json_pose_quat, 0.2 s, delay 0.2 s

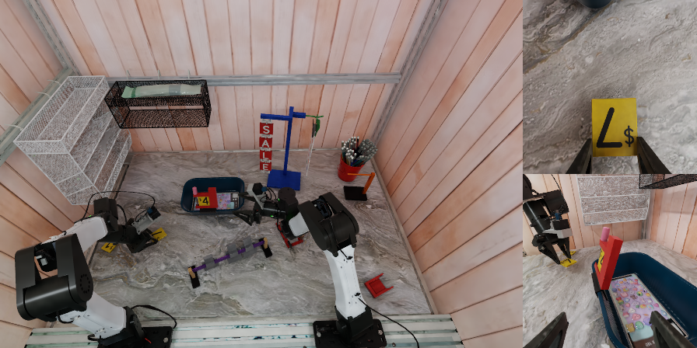R 397 15 109, 25 97 -4, 97 -25 -7, 75. L 307 322 48, 32 -39 -86, -76 -65 1, 39. Camera -114 -51 893, 64 -2 -77, -3 -100 0
{"right": {"position": [0.397, 0.015, 0.109], "rotation": [0.443, -0.585, -0.423, -0.532], "gripper": 0.075}, "left": {"position": [0.307, 0.322, 0.048], "rotation": [0.113, 0.877, -0.404, 0.234], "gripper": 0.039}}

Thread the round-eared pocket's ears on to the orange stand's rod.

{"right": {"position": [0.372, -0.048, 0.115], "rotation": [0.391, -0.709, -0.280, -0.516], "gripper": 0.076}, "left": {"rotation": [0.112, 0.877, -0.404, 0.234], "gripper": 0.034}}
